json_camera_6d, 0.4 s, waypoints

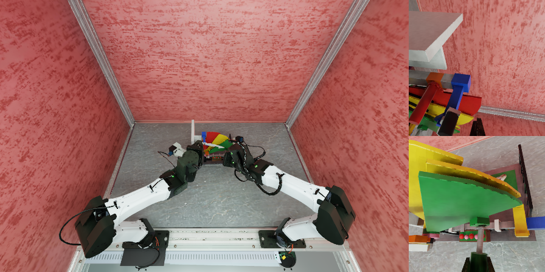R 113 100 839, -30 -16 94, 92 20 32, 16. L -22 30 755, 22 -65 72, 3 -74 -68, 0. Camera 892, 1 -64 -77
{"right": {"position": [0.113, 0.100, 0.839], "rotation": [0.238, -0.967, -0.087, 0.925, 0.199, 0.324], "gripper": 0.016}, "left": {"position": [-0.022, 0.030, 0.755], "rotation": [-0.975, -0.175, 0.140, 0.035, -0.735, -0.677], "gripper": 0.000}}

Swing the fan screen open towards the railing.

{"right": {"position": [0.119, 0.122, 0.860], "rotation": [0.224, -0.973, -0.053, 0.933, 0.198, 0.301], "gripper": 0.000}, "left": {"position": [-0.021, 0.030, 0.756], "rotation": [-0.975, -0.175, 0.139, 0.036, -0.736, -0.676], "gripper": 0.000}}
